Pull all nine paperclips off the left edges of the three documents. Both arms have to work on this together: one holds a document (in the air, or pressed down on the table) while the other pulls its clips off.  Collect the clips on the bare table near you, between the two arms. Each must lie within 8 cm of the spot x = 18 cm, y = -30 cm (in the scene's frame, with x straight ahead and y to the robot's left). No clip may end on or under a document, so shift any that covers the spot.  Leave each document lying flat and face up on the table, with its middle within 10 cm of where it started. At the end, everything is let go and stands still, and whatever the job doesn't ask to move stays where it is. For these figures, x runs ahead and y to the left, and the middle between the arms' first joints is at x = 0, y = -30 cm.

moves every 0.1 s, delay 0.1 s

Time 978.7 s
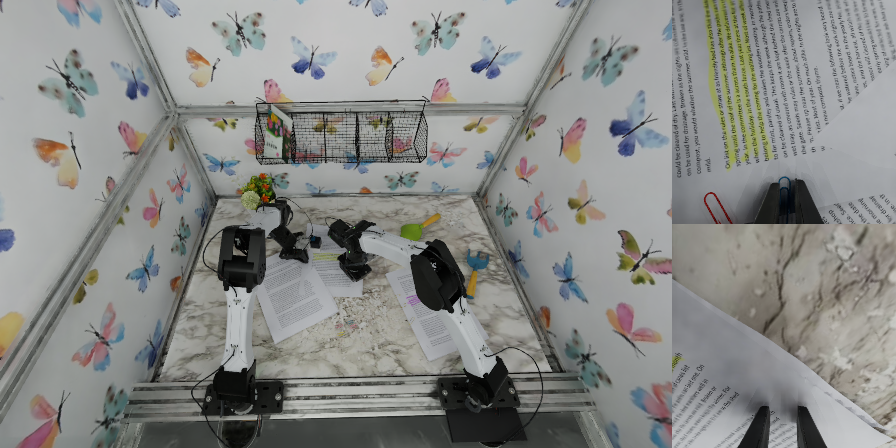C551 R516719367497600502560503420020 L475717385549586486477497403012

R505514494497500497500 L490493505
R506514495497500497500 L487493506
R505514494497500497500 L486493506
R505514494497499497500 L487493506
R505514494497499496500 L487493506502499502500
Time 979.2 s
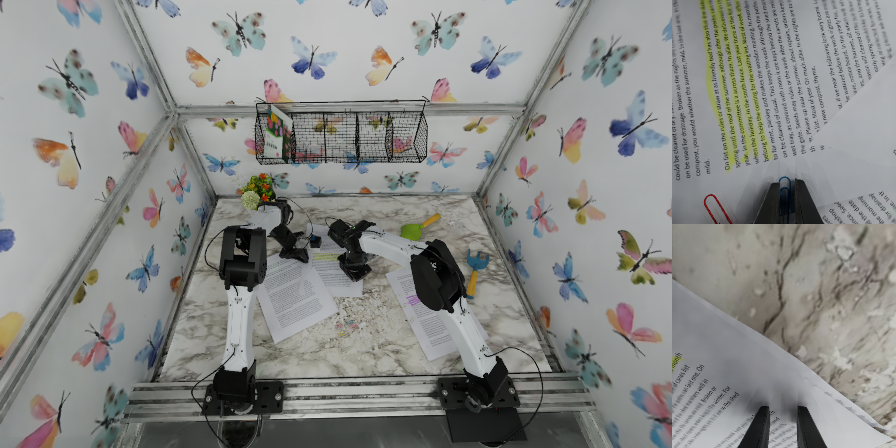C551 R516719367497600502560503420020 L475717385549586484474497403011

R505514494497500497500 L487493505502499502500
R505514495497500497500 L487493505502498502500
R505514494497500497500 L488493505502498502500
R505514494497500496500 L487493505502498502500
R505515494497500496500 L489493505502498502500
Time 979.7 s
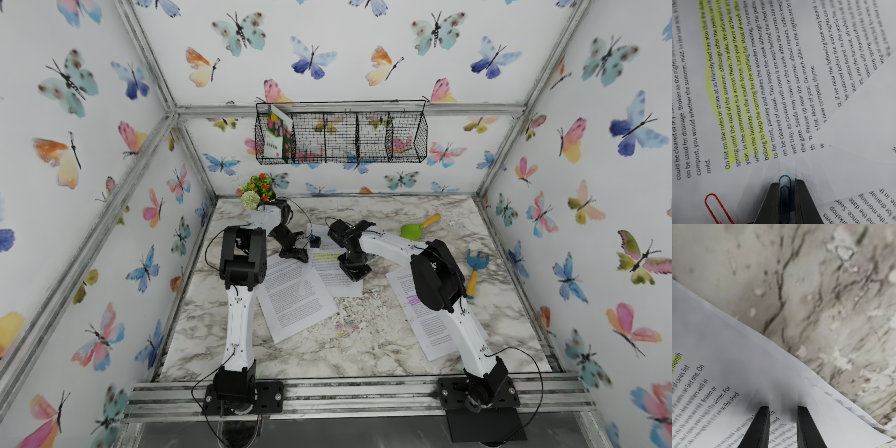C551 R516719367497600502560503420020 L474717385549586484474497403011

R505514494497500497500 L492494503
R505514494497500497500 L499494501
R505514494497500497500 L502494500
R505514494497500497500 L502494500
R505514494497500497500 L502494500
R505514494497500497500 L502494500
R505514494497500497500 L502494500
R505514494497500496500 L502494500
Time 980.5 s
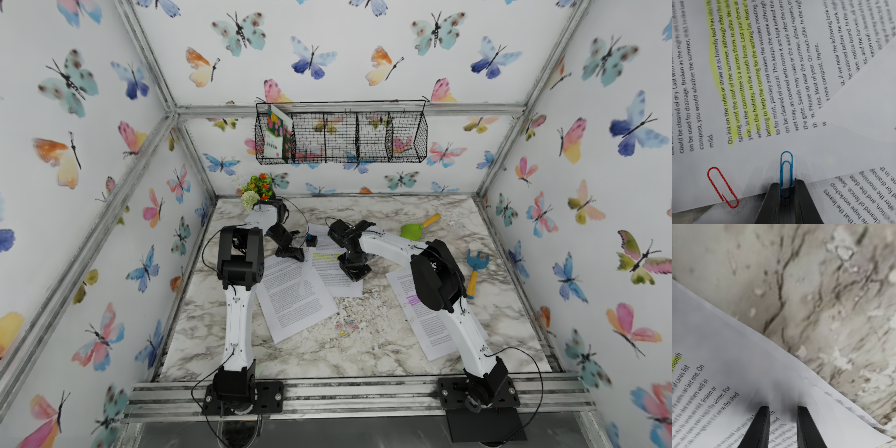C551 R516719367497600502560503420020 L471717386547587485476497403011

R505514494497500497500 L503494500
R506515495497500497500 L503495500
R505514495497500496500 L503495500
R505514494497500496500 L503495500
R505514494497499497500 L503496500
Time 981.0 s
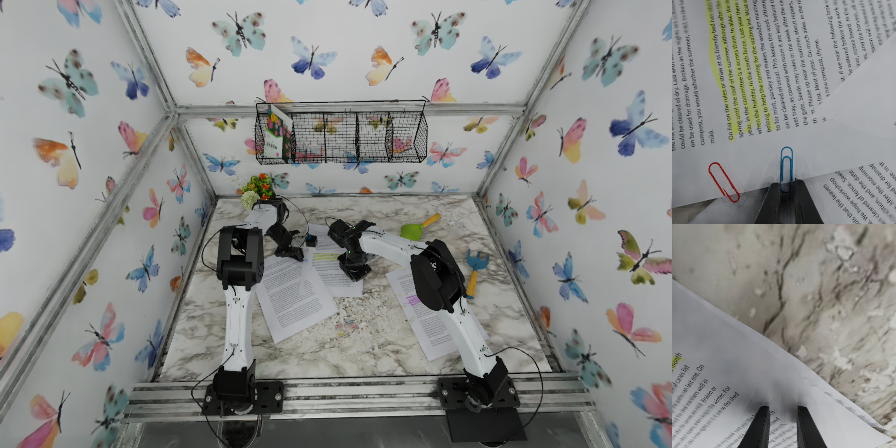C551 R516719367498600502560503420020 L471716386546588486476497403011

R505514495497500497500 L503497500
R505515494497500497500 L503498499
R505515494497500497500 L503499499
R505514494497500497500 L503499499
R506515494497500497500 L502499500
R505514494497500497500
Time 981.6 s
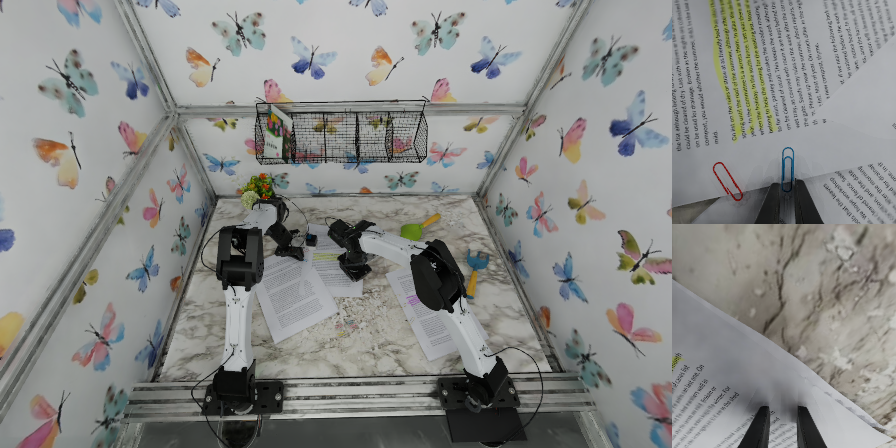C551 R516719367498600502560503420020 L471716386547587486476498403011

R505515494497500497500
R505514494497500497500
R505514494497500497500
R505515494497500497500
R505514494497500497500 L505501499500500500509
R505514495497500497500 L511501497500500500509
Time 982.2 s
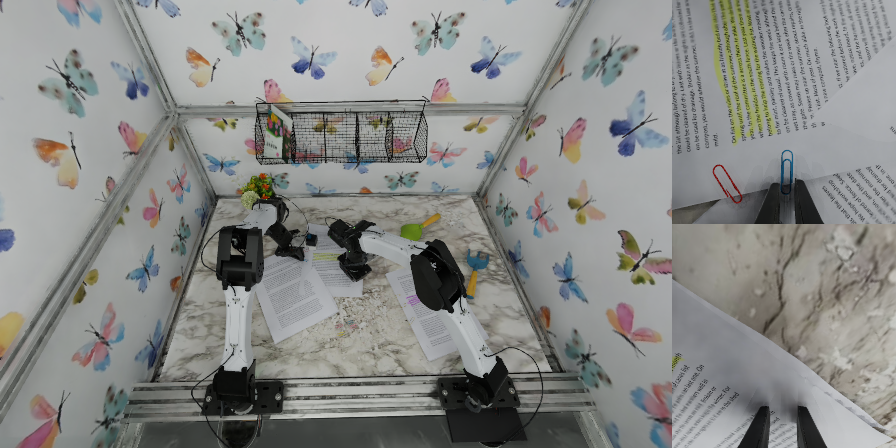C551 R516719367498600502560503420020 L472715386548587486476498403015

R505514494497500497500 L511503497500500500505
R505514495497500497500 L511505497
R505514494497500497500 L506508499
R505514494497500497500 L501511500
R505514494497500497500 L500509501501499500491
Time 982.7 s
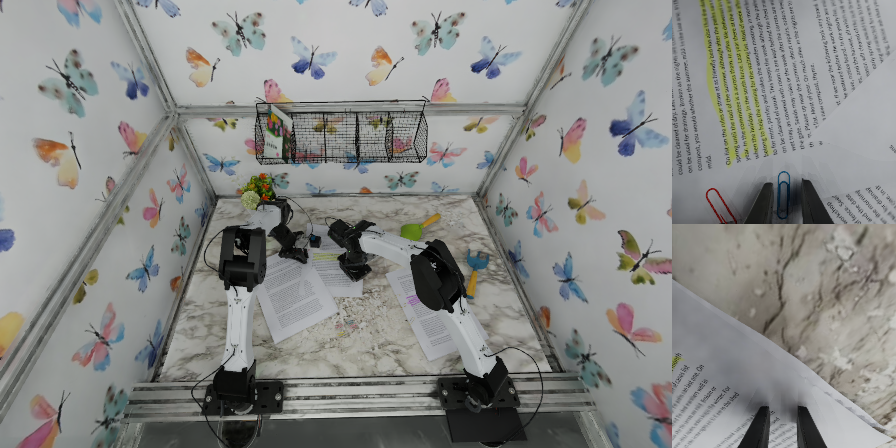C551 R516719367498600502560503420020 L475717384547587485475497403020

R505514494497500497500 L500506501501499500491
R505514494497500497500 L500506502501499500495
R505514494497500497500 L499506501
R505514494497500497500 L499506500
R505514494497500497500 L499506500
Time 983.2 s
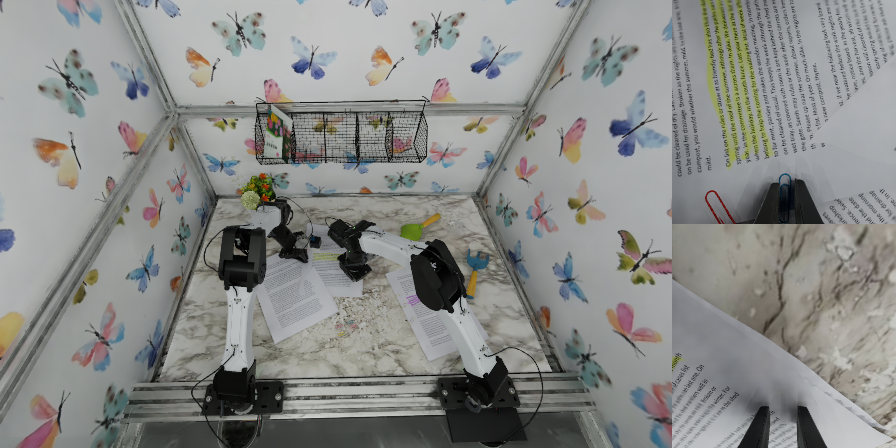C551 R516719367498600502560503420020 L475717385548586486475498403011

R505514495497500497500 L499506500
R505514495497500497500 L499505500
R505514494497500497500 L499505500
R505514494497499497500 L500505500
R505514494497500497500 L499505500
R505515494497500497500 L499505500
R505515494497500497500 L499505500
R505514494497500497500 L499505500
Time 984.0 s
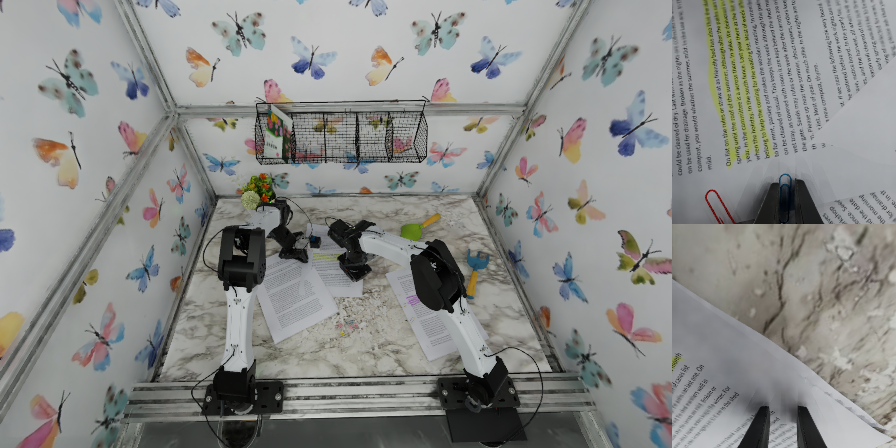C551 R516719367498600502560503420020 L475717385549586486476498403011

R505515494497500497500 L499505500
R505514494497500497500 L499505499
R505514494497500497500 L499504499
R505515494497500497500 L499504499
R505515494497500497500 L499504499
R505514495497500497500 L499504499
R505515494497500497500 L499504499
R505514494497500497500 L499504499
R505514494497500497500 L499504499
R505514494497500497500 L499504499
R505514495497500497500 L499504499
R505514494497500497500 L499504499
R505515494497500497500 L499504499
R505514494497500497500 L499503499
R505515494497500497500 L499503499
R505514494497500497500 L500503499
R505514494497500497500 L500503499
R505514495497500497500 L500503499
R505514495497500497500 L500503499
R505514494497500497500 L500503499
R505514494497500497500 L500503499
R505514494497500497500 L500503499
R505514494497500497500 L500503499
R505514494497500497500 L500503499
R505515494497500497500 L500503499
R505515494497500497500 L500503499
R505514495497500497500 L500503499
R505514494497500497500 L500503499
R505514494497500497500 L500503499500500501495
R505514494497500497500 L500503499500500501495
R505514494497500497500 L500503499
R505514494497500497500 L499503498
R505514494497500497500 L499503498
R505514494497500497500 L499503498
R505514494497500497500 L499503498
R506515494497500497500 L499503498
R505514495497500497500 L499503498
R505514494497500497500 L499503498
R505514494497500497500 L499503498
R505514494497500497500 L499503498
R505514495497500497500 L499503498
R505514494497500497500 L499503498
R505514494497500497500 L499503498
R505514494497500497500 L499503498
R505514494497500497500 L499503498
R505514495497500497500 L499503498
R505514494497500497500 L499503498
R505514494497500497500 L499499499
R505515494497500497500 L498495500
R505515494497500497500 L495494502
R505514494497500497500 L492493504
